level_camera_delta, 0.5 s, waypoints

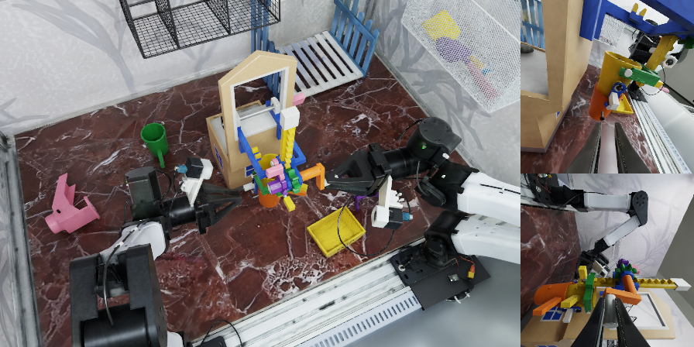R 133 605 347, -96 -3 -29, 5 -100 -4, 15. L -55 709 367, 93 12 33, 35 -35 -87, 19. Camera 857, 0 86 51, 100 0 0

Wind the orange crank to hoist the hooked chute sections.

R483477542494514494485 L500500500500500500501
